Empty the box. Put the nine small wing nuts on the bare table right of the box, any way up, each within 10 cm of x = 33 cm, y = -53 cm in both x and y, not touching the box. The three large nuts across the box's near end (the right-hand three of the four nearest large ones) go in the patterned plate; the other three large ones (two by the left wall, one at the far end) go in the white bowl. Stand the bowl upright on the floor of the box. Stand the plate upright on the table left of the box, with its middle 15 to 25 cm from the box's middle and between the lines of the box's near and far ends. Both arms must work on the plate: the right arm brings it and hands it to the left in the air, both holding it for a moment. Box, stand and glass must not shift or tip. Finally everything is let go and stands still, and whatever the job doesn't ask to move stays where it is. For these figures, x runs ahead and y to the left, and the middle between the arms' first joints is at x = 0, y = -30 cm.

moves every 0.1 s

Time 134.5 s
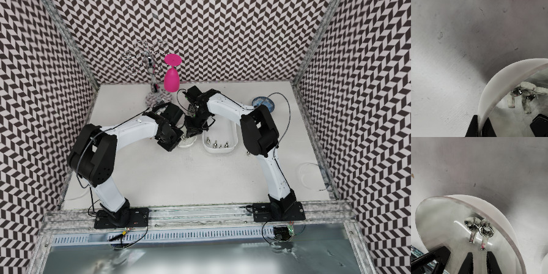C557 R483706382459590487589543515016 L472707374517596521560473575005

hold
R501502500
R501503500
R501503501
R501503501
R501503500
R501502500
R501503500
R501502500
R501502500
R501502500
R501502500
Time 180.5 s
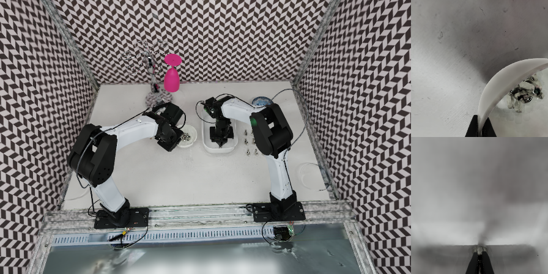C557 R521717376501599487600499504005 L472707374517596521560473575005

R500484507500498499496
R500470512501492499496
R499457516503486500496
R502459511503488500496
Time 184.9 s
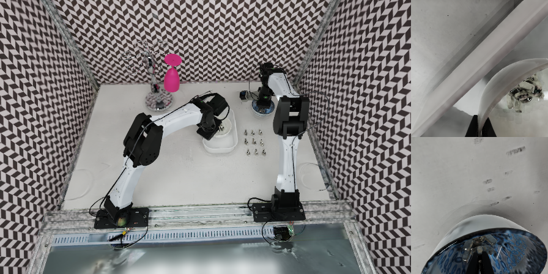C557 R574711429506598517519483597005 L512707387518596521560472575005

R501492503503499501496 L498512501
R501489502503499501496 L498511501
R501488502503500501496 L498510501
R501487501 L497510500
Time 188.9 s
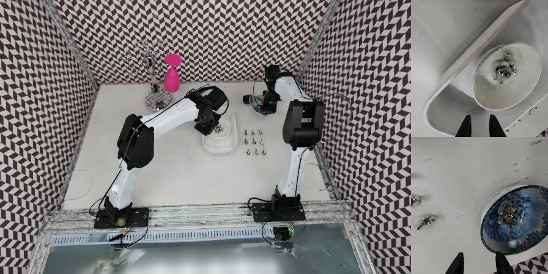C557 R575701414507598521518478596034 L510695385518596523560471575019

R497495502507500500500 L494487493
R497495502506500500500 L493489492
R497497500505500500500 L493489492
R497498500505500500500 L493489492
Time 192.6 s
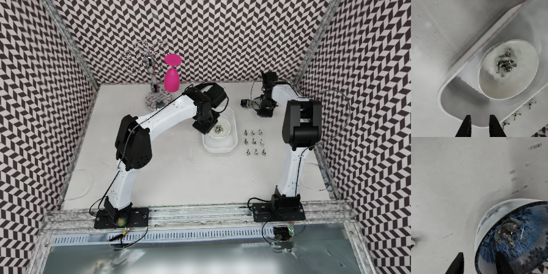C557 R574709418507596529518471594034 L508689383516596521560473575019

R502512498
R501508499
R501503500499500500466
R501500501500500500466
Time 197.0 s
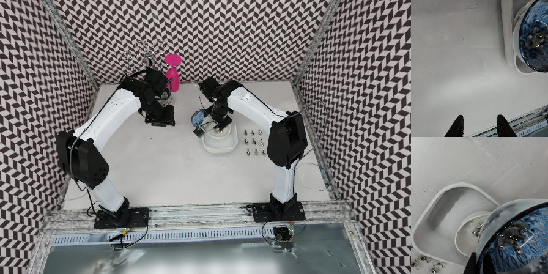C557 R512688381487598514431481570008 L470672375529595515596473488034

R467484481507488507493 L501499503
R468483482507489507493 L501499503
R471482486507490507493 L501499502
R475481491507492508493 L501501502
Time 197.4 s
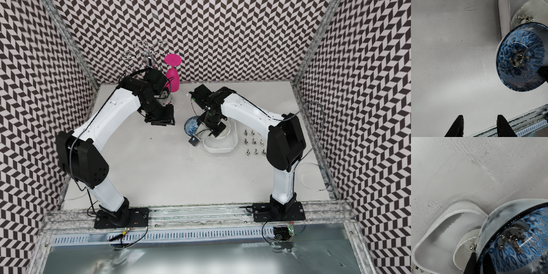C557 R505689374486598512424481562008 L470671375530594515595472487034

R479481493507493508493 L500502501
R480481494506494507493 L500502501
R481480495506495507493
R482480495506495508493
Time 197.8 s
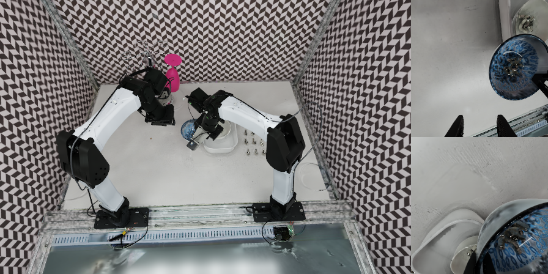C557 R503690371485598512421481558008 L470672376529594515595472487034

R482481496506496508493
R483481496506496507493
R483480496506496507493
R485480498506497507493
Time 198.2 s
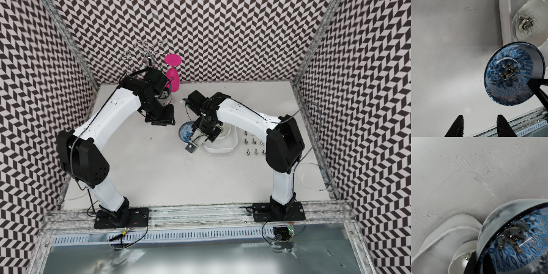C557 R500691369485598512419481556008 L470672376529594515595472487034

R487480500506498507493
R489480502506498507493
R489479502505498507493
R489479502505498507493
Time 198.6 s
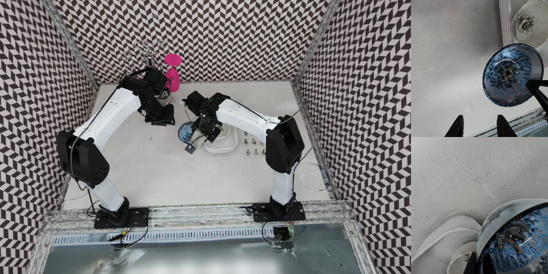C557 R500691368484598512419480555008 L470672376529594515595472487034

R490479502505499507493
R490480502505499507493
R491484502504499506493
R494491503503500504493
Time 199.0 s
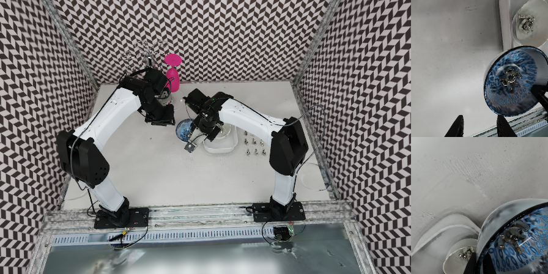C557 R498686368479597515419474553008 L470672376529594515595472487034

R496497503
R498499502
R499500502
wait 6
L505510502
L508517504
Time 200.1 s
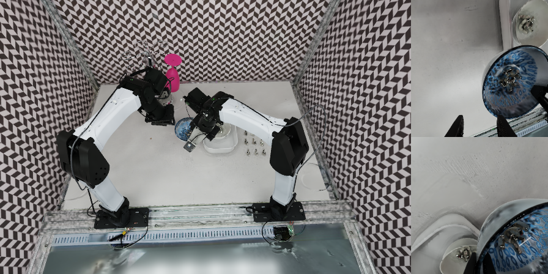C557 R497685369477596516420472553008 L470672376530594515595472488034

L511523505
L510524505
L509518504
L509514503
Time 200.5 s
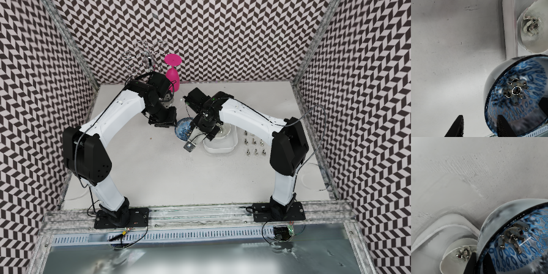C557 R497685369477596516420472553008 L472678378529595514595472489034

L508513502
L507514500501500500500
L506515500
L506515500
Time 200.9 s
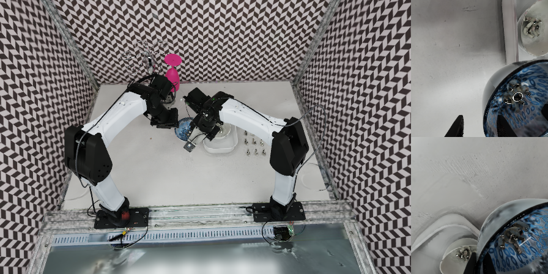C557 R497685369477596516420472553008 L473680378530594515595472489034

L506514501
L506512500
L505510499
L504507498
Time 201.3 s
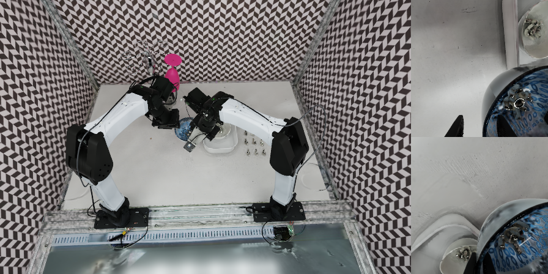C557 R497685369477596516420472553008 L474682379530594515595471489034

L503507497
L502507497
L502507497
L502504498
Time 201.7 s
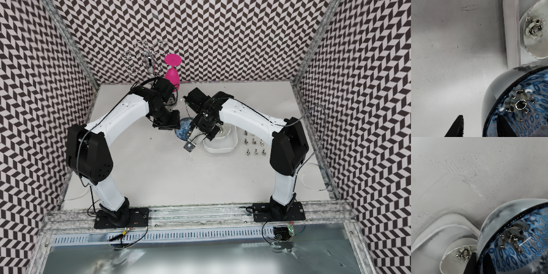C557 R497685369477596516420472553008 L474683379530594515595472488034

L501502499
hold
L500501499500500500466
L500500500500500500466
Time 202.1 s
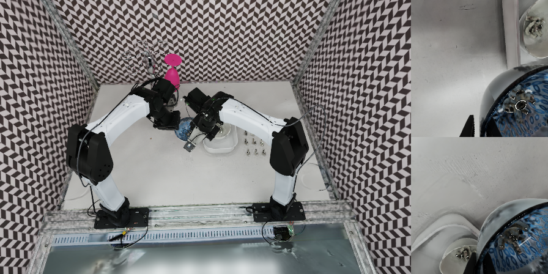C557 R497685369477596516420472553008 L475684378530594515595471488013

L500499500500500500487
L499499500500500500493
L499499500500500500493
L499499499500500500493
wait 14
R500500499499500500523
R500500499499500500523
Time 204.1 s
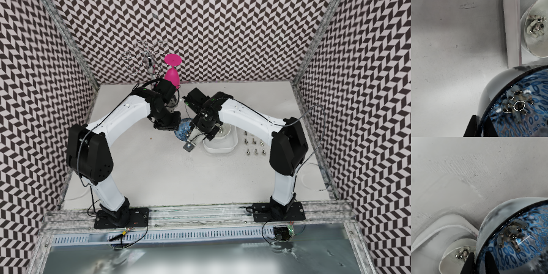C557 R496685369477596516420472553021 L474685377528595514596473489008

R500500499500500500518 L500498501
R502503498 L503494505502500498493
R502504498 L504493507503500497493
R503504499 L504493506503500497493
R506495497 L504494506503500497493
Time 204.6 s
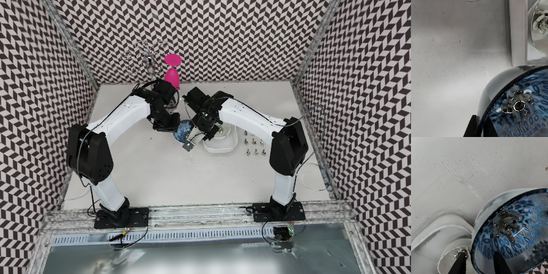C557 R496685369476596517420471553030 L474686377527595513596474489008

R508486495 L505494505503500497493
R511476493 L492495513502500498493
R513467491 L479497520
R511469492 L477498519
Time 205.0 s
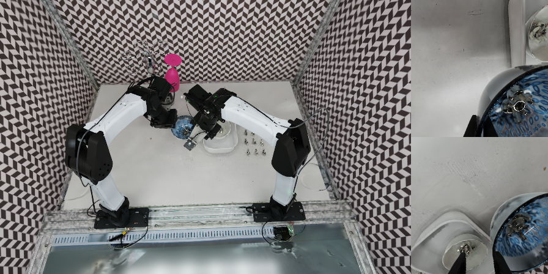C557 R498679367476596516420471553030 L470683382529594518596472490008

R514475489 L481518513
R517481487 L489536505497504501493
R519483485 L492550504496504500493
R521486483 L493556502495504500493
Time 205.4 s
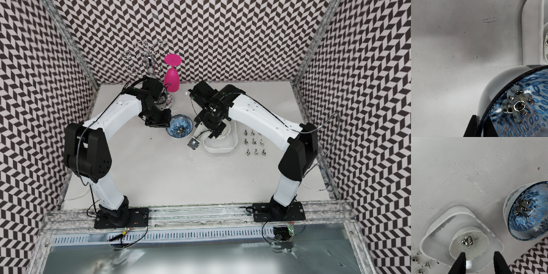C557 R501673365475595517420470552030 L465688384529594518595472489008

R522491483 L494552504497502500493
R521497484498499497500 L498543504
R518499487498499497500 L501536503
R512501492 L502526502
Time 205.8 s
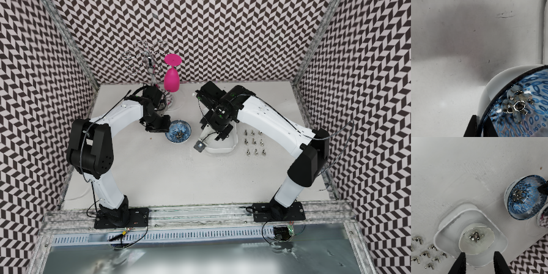C557 R507669360476595517420470553030 L462700386529594518596473489008

R512502491 L501524500
R512502490 L501523498497501500493
R513501490 L500525496496501500493
R511500491 L499526494495501500493
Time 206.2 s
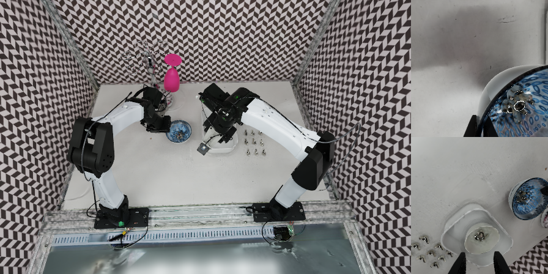C557 R510669358476596517420471553030 L463702388530593520595472488008

R510500492 L498525494495501500493
R510502492 L499524494495501500493
R511502492 L499524494495501501493
R509502493 L500523493495501501493
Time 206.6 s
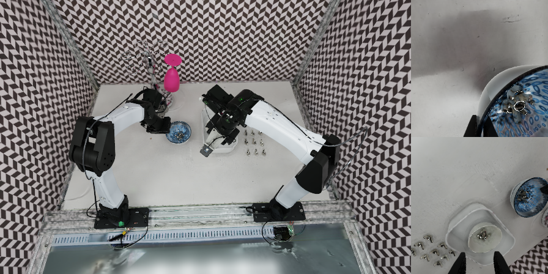C557 R512669356476596517420471553030 L462705388530593520595472488008

R507501495 L500521492495501501493
R505502497 L499519492495501500493
R504503498 L499517492495501500493
R504503498 L499517492495501501493
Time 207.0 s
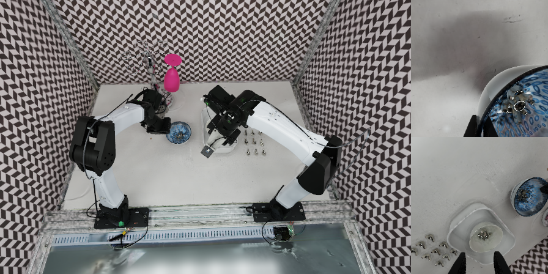C557 R512669355476596517420471553030 L462706388530593520595472488008

R504503498 L500517491494501501493
R503502499 L500515492495501501493
R502501499 L500509494496501500493
L501503496
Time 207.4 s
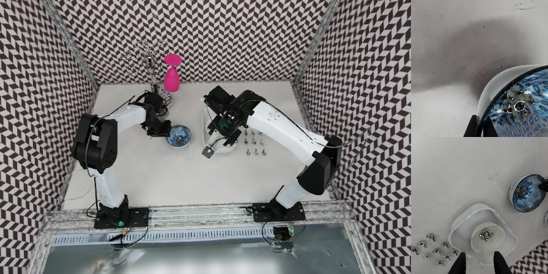C557 R513669355477596516420472552030 L462710386530594516595472488008

L501500498
hold
hold
hold
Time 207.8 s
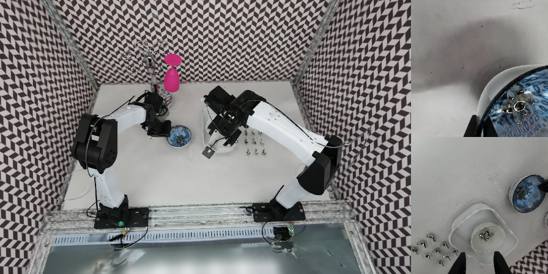C557 R513669355477596516419472552030 L462710386530594515595471488008

L500500499500500500519
L499500499500500500519
L499500499500500501515
L497500500
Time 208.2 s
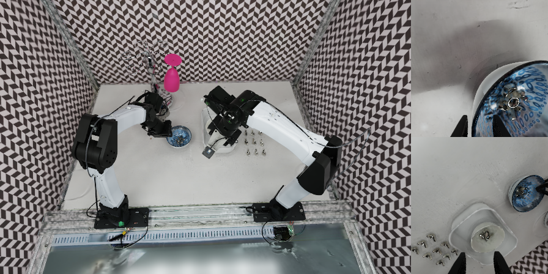C557 R513669355477596516419472552030 L463709386532594515595470488026

L497500500
L497501500
L494492498
L491483497
L488470495
L486457496
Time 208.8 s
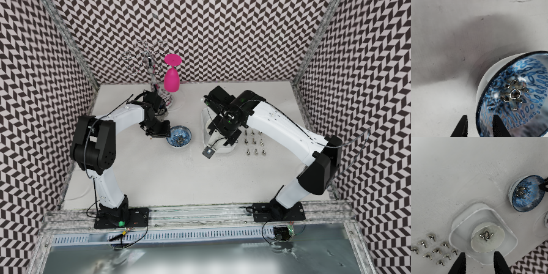C557 R513669355477596516419472552030 L461706384530594514595471488026

L484448496
L482446493
L487464492
L492481491
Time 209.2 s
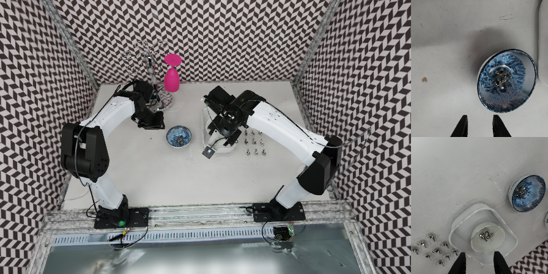C557 R513669355477596516419472552030 L457692385530594517595472488026

L496495492497501501500
L498497495
L499496498
L499496500
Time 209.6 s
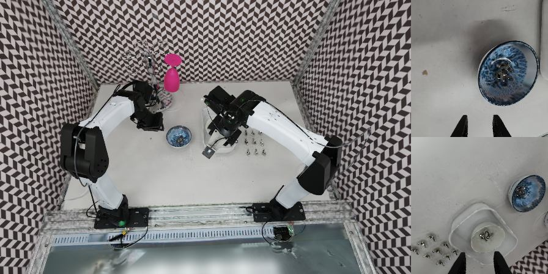C557 R513669355477596516419472552030 L456692383529595514595472488026

L500496501
L500496502
L500497502
L500498501
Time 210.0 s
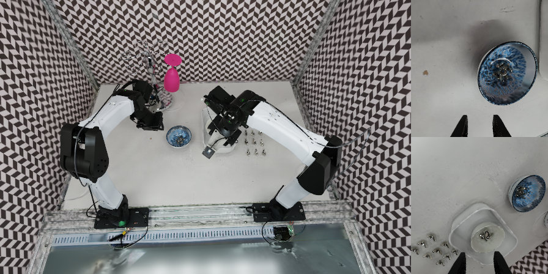C557 R513669355477596516419472552030 L456691383529594515595472488026

hold
hold
hold
hold
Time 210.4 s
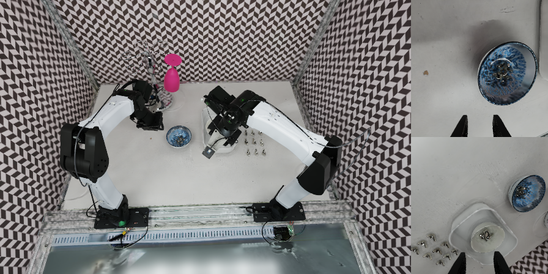C557 R513669355477596516419472552030 L456691383529594515595472488026

hold
hold
hold
hold
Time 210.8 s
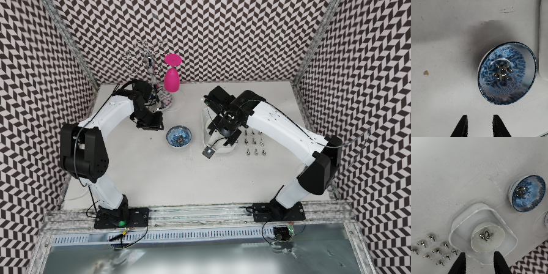C557 R513669355477596516419472552030 L456691383530594515595472488026

hold
hold
hold
hold
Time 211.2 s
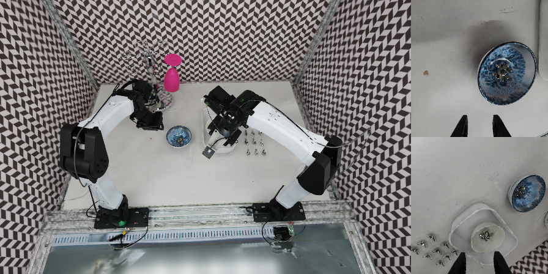C557 R513669355477596516419472552030 L456691383530594515595472488026

done
